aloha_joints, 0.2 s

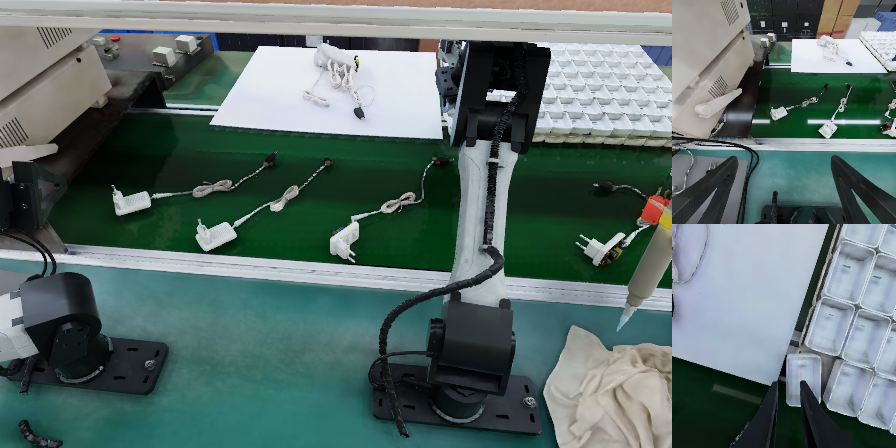R joints -6 154 150 -65 -9 -22, 592 -272 62, 38 12 -92, 30 -95 0, 22. L joints -53 9 52 -91 -43 -36, 109 285 229, 85 1 -53, 1 -100 -1, 94. Camera -227 -126 554, 68 8 -73, 11 -99 -2
[-0.922, 0.156, 0.916, -1.582, -0.749, -0.628, 1.00, -0.097, 2.680, 2.622, -1.140, -0.157, -0.376, 0.24]

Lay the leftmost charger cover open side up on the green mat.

[-0.922, 0.156, 0.916, -1.582, -0.749, -0.628, 1.00, -0.093, 2.676, 2.529, -1.064, -0.144, -0.349, 0.23]
